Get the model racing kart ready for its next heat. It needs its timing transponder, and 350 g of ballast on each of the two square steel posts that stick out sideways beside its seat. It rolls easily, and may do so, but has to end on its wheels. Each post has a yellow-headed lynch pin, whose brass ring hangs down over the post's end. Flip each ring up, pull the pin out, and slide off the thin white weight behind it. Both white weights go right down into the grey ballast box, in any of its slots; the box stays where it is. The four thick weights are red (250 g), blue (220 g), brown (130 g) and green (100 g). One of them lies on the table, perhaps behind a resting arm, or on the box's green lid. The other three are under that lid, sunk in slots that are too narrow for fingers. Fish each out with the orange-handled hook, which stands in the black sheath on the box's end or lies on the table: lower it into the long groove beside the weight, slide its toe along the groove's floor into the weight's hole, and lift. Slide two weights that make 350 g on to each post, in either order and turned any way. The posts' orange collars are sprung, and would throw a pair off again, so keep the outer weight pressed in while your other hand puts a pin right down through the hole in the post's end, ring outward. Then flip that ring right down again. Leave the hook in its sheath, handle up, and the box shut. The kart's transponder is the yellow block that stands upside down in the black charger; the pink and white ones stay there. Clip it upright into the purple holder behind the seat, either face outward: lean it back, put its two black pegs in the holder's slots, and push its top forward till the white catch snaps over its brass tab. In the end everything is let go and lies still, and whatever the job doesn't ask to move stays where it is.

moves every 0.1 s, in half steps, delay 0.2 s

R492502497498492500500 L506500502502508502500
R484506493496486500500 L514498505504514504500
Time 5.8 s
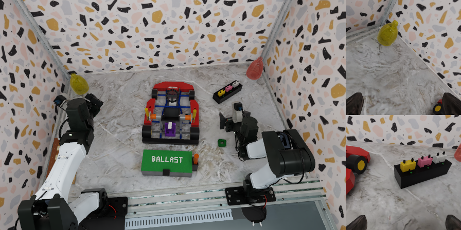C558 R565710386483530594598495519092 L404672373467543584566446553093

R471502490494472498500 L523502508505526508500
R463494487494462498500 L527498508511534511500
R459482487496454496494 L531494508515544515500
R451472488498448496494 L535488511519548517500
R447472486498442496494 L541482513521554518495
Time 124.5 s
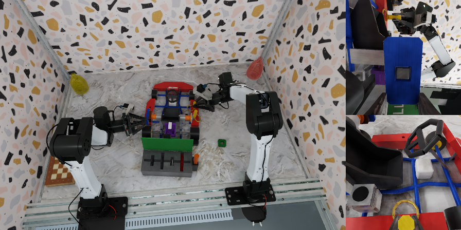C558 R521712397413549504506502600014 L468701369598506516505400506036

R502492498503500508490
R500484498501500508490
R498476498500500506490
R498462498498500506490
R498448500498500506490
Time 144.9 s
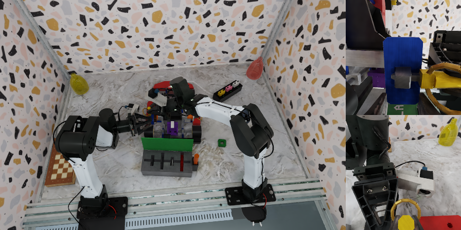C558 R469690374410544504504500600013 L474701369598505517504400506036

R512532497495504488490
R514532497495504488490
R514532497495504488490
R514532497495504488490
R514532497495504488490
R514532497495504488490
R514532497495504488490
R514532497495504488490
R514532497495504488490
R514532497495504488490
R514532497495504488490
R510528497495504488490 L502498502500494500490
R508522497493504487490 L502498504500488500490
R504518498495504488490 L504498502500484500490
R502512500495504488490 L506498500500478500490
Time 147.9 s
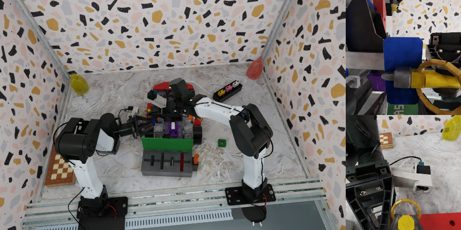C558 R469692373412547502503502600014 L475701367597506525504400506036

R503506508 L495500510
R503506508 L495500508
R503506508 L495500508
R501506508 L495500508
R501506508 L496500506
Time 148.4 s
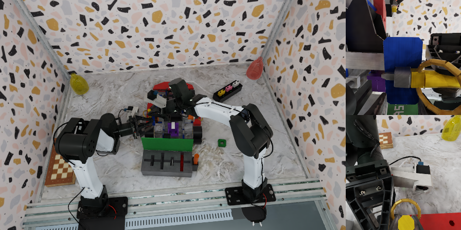C558 R469692373412547502503501600014 L475701368596506526504400506036

R502506506 L498500506
R502504506 L498500506
R502506506 L498500504
R502504504 L498500504
R502504504 L496500502
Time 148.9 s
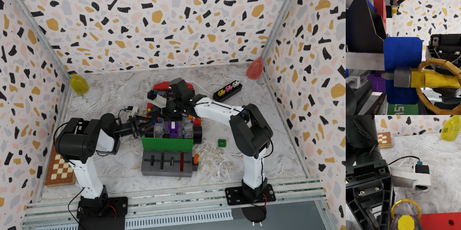C558 R469692373412547503504501600014 L475701368596506527504400506036

R502502504
R502502504
R500502504
R500502504
R500502502
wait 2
R500504502
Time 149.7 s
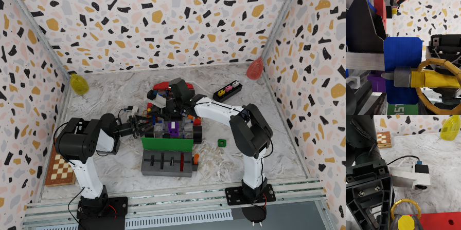C558 R469692374412548504504500600014 L475701368596506527504400506036

hold
R500504502498502500521
R500504502498500500521
R500500500498500502517
R496482494502496506500
R497484492500494506500
R497484492500494506500
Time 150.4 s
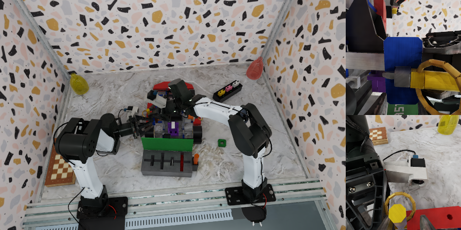C558 R470695375414551506508502600034 L475701368596506527504400506036

R505476488498494504500
R513468485498494502500
R531446482498494500500
R545420483498494498500 L498500500
R549408488
R563410491504500496500 L496500502
R571408489510502495500 L494500502
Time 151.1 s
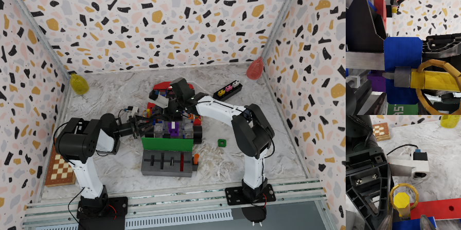C558 R474695373417555503508507599034 L475701368596506527504400506036

R579404492515504491500 L494498502
R556404498518502499500 L494498502
R558408502518502497507 L494500502502498502519
R562412505520502495507 L494498502502498502519
R576408506521502491500 L494500502502498502514
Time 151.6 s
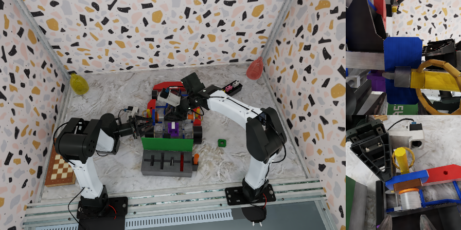C558 R490692371427568502514513598035 L475701368596506526504400507038

R556406506522500498500 L494510504
R556406508522500496500 L494514504
R562414507521500493500 L496514502
R576418508521502489500 L498514502
R558420508522502496500 L498512500
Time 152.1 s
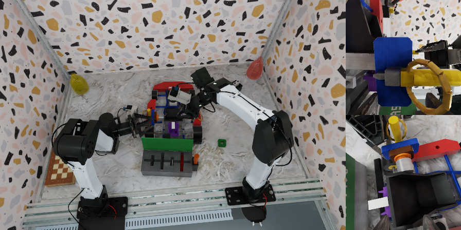C558 R504690370438578503520512597040 L475699368596505527504400504054

R558420506522500496507 L498510500
R562424507521500493507 L500508500
R575424512521500489500 L500506500
R559430512521500493500 L500504500
R560436508521500491500 L498510498496500504500
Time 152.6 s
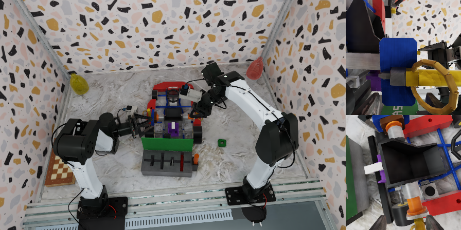C558 R519688370449586503525511596047 L474700368596506527505400505054

R562442509519498489500 L494514494494500506500
R575444512519500487500 L493516491491500509500
R555442516521500493500 L495506492493500508500
R555454516521500493507 L493500489495500510500
R559464514519500491507 L489500487495502512500
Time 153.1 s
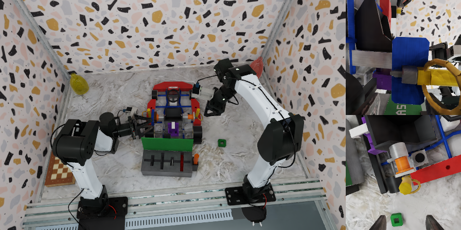C558 R533687370461592502529510595047 L474703367596509527507401509054

R567468517517500489500 L487500487495500514500
R573476519517502487500 L483498483495502518500
R569482519515500487500 L481498483492502522500
R551482518517498491500 L479486484492502522491
R535484517514498495500 L477478486491502519491
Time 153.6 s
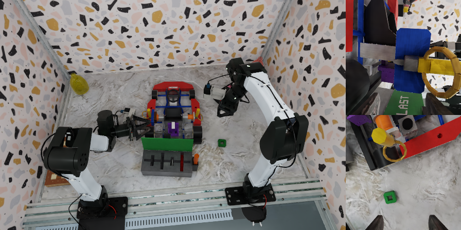C558 R550688371474597501534508594053 L471702365595518526515402512054

R513482515516496501500 L480460497493502514482
R501478516516496503500 L481444507495500510482
R495476518516496507500 L485442509498500506482
R493474520518498507500 L494452532500500502482
R493474520518498507500 L500468552500502500484
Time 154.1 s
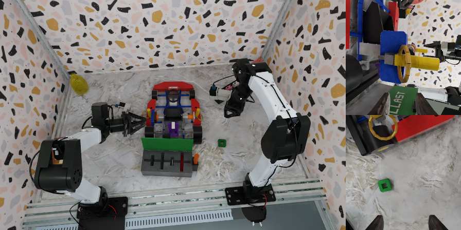C558 R556689371480598500535507593053 L467696365593527526524404512031

R493474520518498507500 L502500554498502500488
R493474518518498507500 L503530546498502500495
R493474516516498507500 L501554520
R491476511512498507500 L497560512
R492480505508500507500 L497558508504500500500
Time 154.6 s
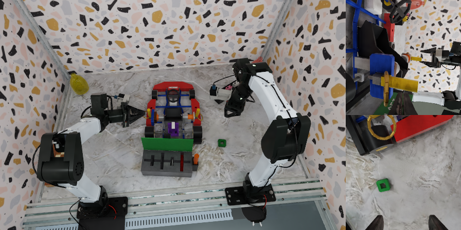C558 R557689371480598502534505594053 L466692374593528526526404512002

R494488504506500504500 L498562504
R496492502 L506554502
R500496502 L510548503502500498500
L520532501
L528520500
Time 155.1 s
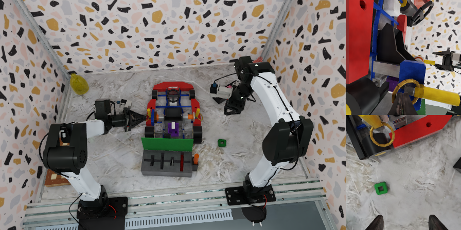C558 R556686373477597506533502594053 L466704375592528525526404513002

L532510500
L532506498
L522506500
L514508499
L499508492496504500500
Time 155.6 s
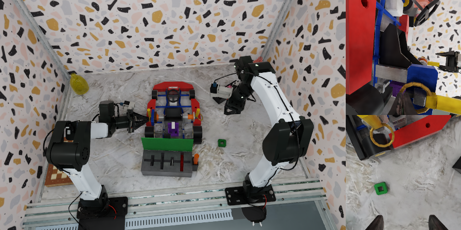C558 R556686373477597507533501594053 L469706375592528526526404512002

L487510483492506499500
L465496483496508500500
L445474488500508500500
L452436496514514501505
L472408496524520502505
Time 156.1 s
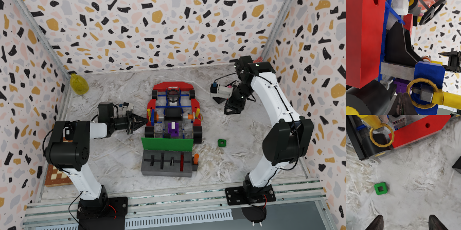C558 R556686373477597507533501594053 L466708375592530526527405514002

L495406488526524502505
L503406486528526502505
L501410486528526502505
L501422488522522500500
L505418490528524500500
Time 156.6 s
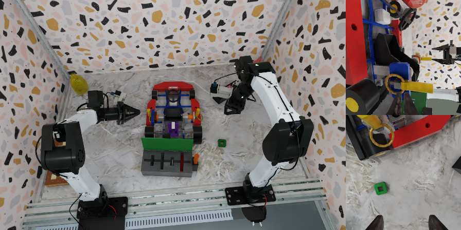C558 R556686373477597507533501594053 L460694379592531523533406496005

L509420491530524502500
L516420497534528504505
L522428500536528505505
L532450496534530504506
L541464493532530504500
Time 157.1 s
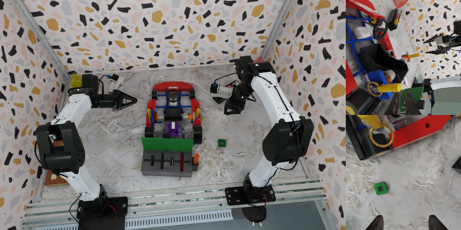C558 R556686373477597507533501594053 L459676382592533520538413468009

L552472496534532506505
L556476500536530507500
L562488501537528509505
L564498503537526511500
L572508503539526513505
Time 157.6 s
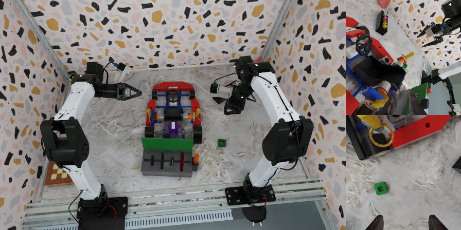C558 R556686373477597507533501594053 L466667384593534513535426443016

L576514510543524513500
L581522510545524513505
L585528510547524511500
L588536508545522511505
L588542506543522511500
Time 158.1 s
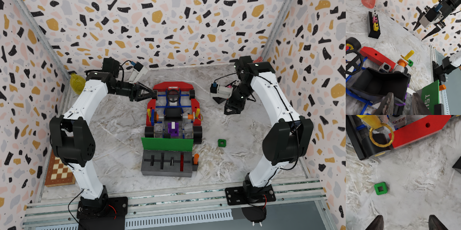C558 R556686373477597507533501594053 L481667383592539506527448419024

L568540505531516508500
L566544503529514508505
L570548497529514508505
L567546495527514508500
L573546489527514508500
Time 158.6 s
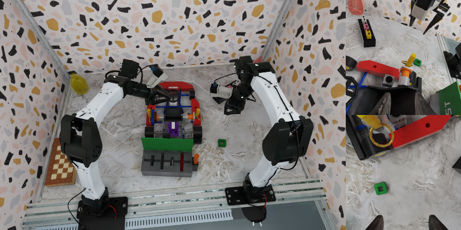C558 R556686373477597507533501594053 L496671381590544503518469407030

L569544489525514508500
L561544488522512508500
L547536493516510505500
L539534493514508505506
L535530491510506503506
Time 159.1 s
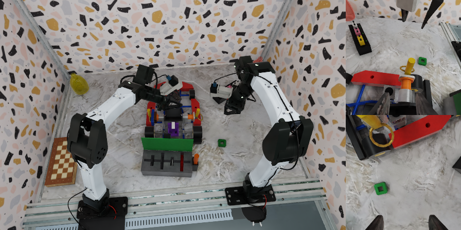C558 R556686373477597507533501594053 L509677378588548502510487401032

L533530488508506503500
L529528490506506502500
L529522490506506502500
L525522492504504502500
L523524492504504502500
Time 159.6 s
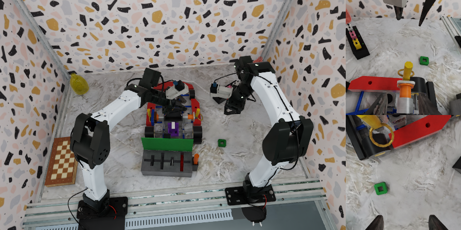C558 R556686373477597507533501594053 L514680376587550503506495400037

L523526490502504502500
L523526490502506502500
L519522491
L517520493
L512518495
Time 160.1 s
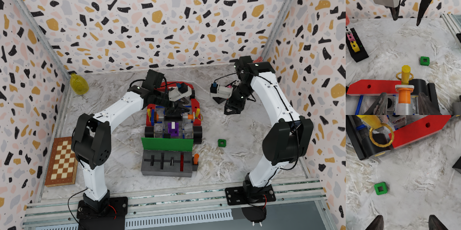C558 R556686373477597507533501594053 L516681375586550503505498400037

L512516495
L512516495
L512516495
L510514495
L506510496
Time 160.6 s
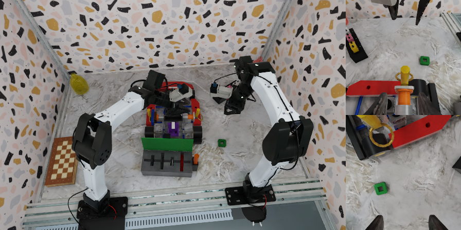C558 R556686373477597507533501594053 L517681374586551503504499400037

L502506500
L500502500
hold
hold
hold
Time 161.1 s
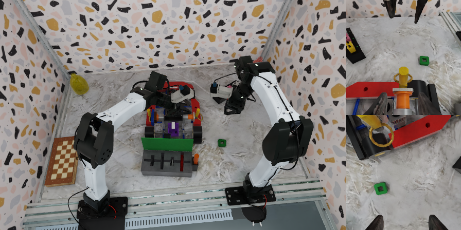C558 R556686373477597507533501594053 L518683374586551501502498400037

hold
L508502501
L516506503
L530512502
L538514501
L538508503
L528498506
L521494510504498498500
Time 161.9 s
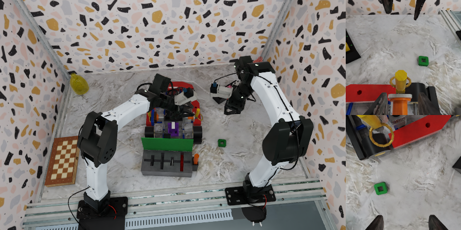C558 R556686373477597507533501594053 L522687373586552499502496400037

L519492511504498498500
L521494512
L521490512506498496500
L523488510506500496500
L523486510506500496500
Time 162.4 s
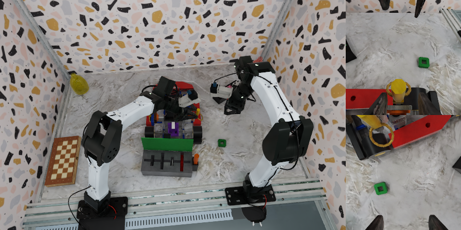C558 R556686373477597507533501594053 L526691372585553499502495400037

L517486511506500496500
L511482511506498496500
L507478511506498496500
L507478511506498496500
L505480508506500496500
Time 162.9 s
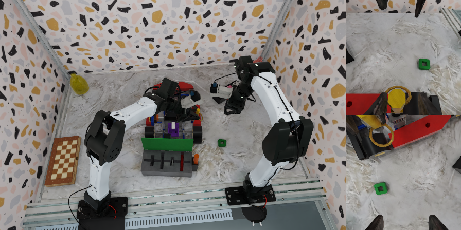C558 R556686373477597507533501594053 L528692372585552499501495400037

L505478508506500496500
L505480508
L506482506
L504490504
hold
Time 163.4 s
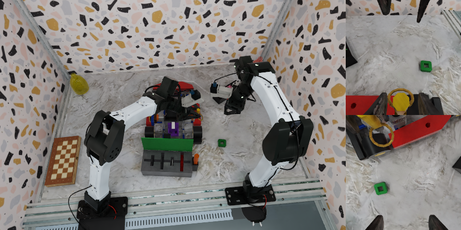C558 R556686373477597507533501594053 L529690373586551500502497400037

hold
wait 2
L500500498500500500491
L500500498500500500491
L498500500500500500482
L498500500500500500482
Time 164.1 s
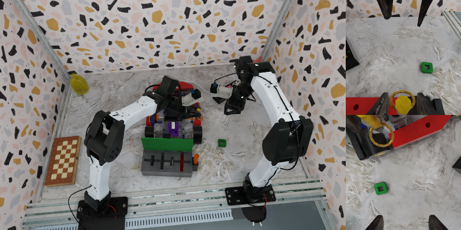C558 R556686373477597507533501594053 L529689374586551501502498400034

L498500500500500500485
L498500500498500500489
L498500500498500500494
L498500498498500500494
L500496498500500494494
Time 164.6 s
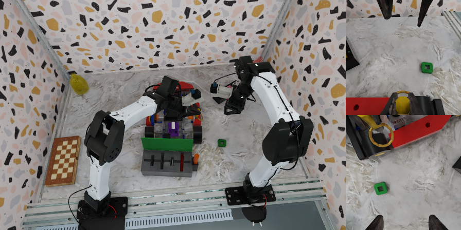C558 R556686373477597507533501594053 L529689374586551501502498400014

L502490500503500488490
L498490498503502482490
L494492494504502476490
L493494489501502480490
L491496485497502484490
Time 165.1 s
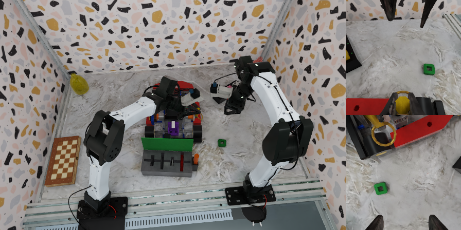C558 R556686373477597507533501594053 L529689375588547503503500400014

L495490484495504492490
L497482482494504496490
L499470482496504498490
L499456482496504498490
L499440482496504496490
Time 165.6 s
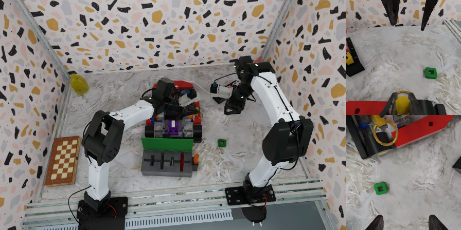C558 R556686373477597507533501594053 L528688375591541504504501400014

L499424484498504496490
L499422486500504494490
L499424486502504494490
L499438484502504494490
L499450484502504494490
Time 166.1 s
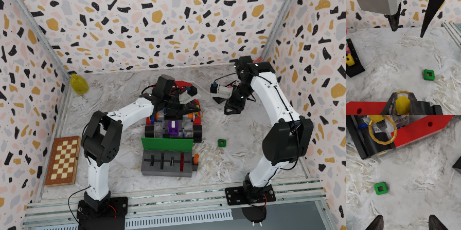C558 R556686373477597507533501594053 L528685376591542503504499400014

L499458484502504494490
L499460484502504494490
L499460484502504494490
L499460486502504494490
L499464486502504494490
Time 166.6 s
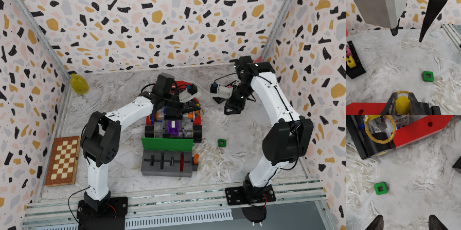C558 R556686373477597507533501594053 L528682375591542503504499400014

L501476490500504496490
L500490496
hold
L500506502
L500508502
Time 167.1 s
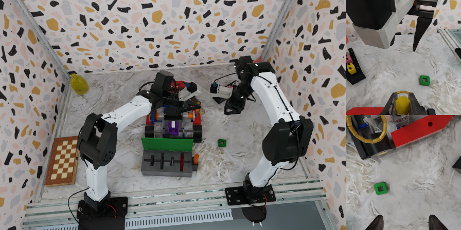C558 R556686373477597507533501594053 L528676373592539502502500400014

L500506504
L500506504
L500506504
L502506502
L502508502
L502508502
L498500500
L496492496498502504490
L477480514498502506490
L457470533500502506490
L455480535500502506490
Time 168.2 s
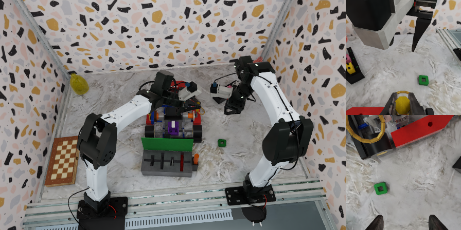C558 R556686373477597507533501594053 L528675373592540501502499400014

R490502499498498498500 L439510546495500510490
R482504499498494498500 L433534545491500513490
R476504498498492498500 L428540547491500513490
R452504498498486496500 L422540546493500510490
R430502501500478494500 L419540542493502508490
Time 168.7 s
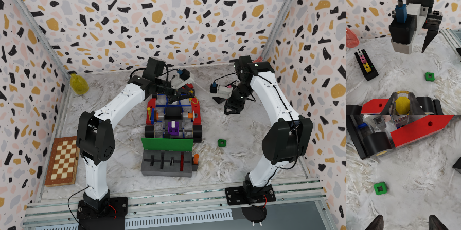C558 R555687373478597506533502594053 L519667382591541503502502400014

R418502502498476494500 L421540538493504508490
R416504500499476492500 L423548534494504506490
R418506500499476492500 L426554529494504506490
R416506498499476492500 L424560523492504503490
R426508497498480494500 L426564523494502502490
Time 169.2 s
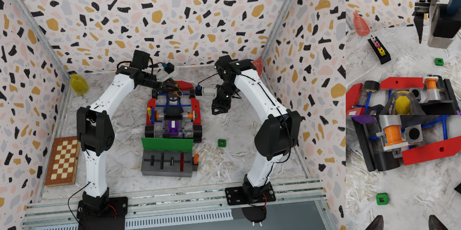C558 R541687374480598502517501599053 L504671393589545506505503400014

R436512495498484494500 L426566521494502502490
R448514492498486494500 L428568519494502500490
R460510493500490496500 L433574513492502499490
R470508494500492496500 L439576510492502497490
R480504497 L448568504492502497490
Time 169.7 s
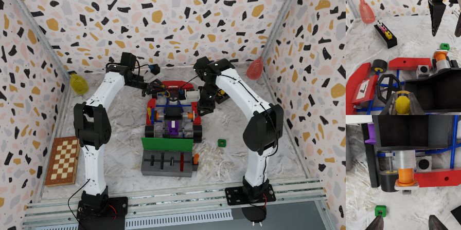C558 R526689374483599499503501600053 L489680399588547507507502400014

R484502501 L462558497492502495490
R488502499 L471558490490502495490
R492502497 L477558486488502495490
R494502496 L479556490488502495490
R494502498 L478550492490500495490
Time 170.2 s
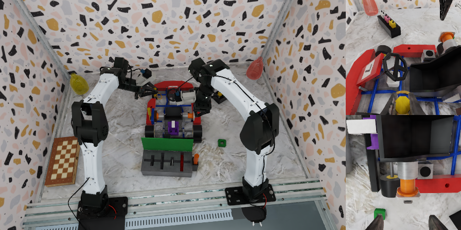C558 R524690373484599499500501600053 L481687402588547508507503400014

R494502498 L478548492490500497490
R494502498 L483544491490500497490
R496502498 L484540493490500495490
L485544491490500495490
L483548491488500495490
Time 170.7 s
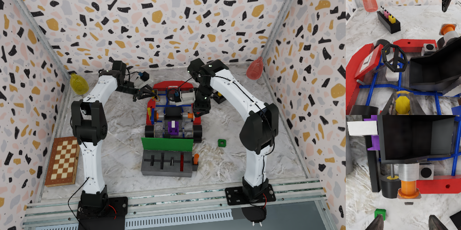C558 R523690373485599499500501600053 L478691402588546508508502400014

L485544489488500497490
L489538489488500497490
L493532489490500497490
L495532490490500497490
L493530487490500497490
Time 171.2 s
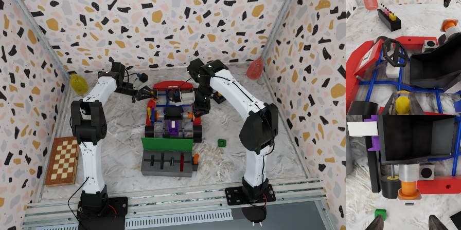C558 R523690373485599499500501600053 L476693402588546508508502400014

L493530487488500497490
L495524492490500497490
L496514496494500498490
L498508494
L500502494
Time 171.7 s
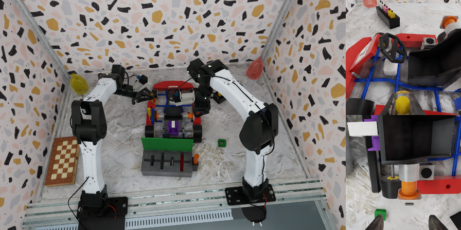C558 R523690373485599499500501600053 L476696401589546507508499400014

hold
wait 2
R498512506 L496502500
R493526510502498502500 L494508502
R493542510 L492512501
R493556510498498500500 L490516501
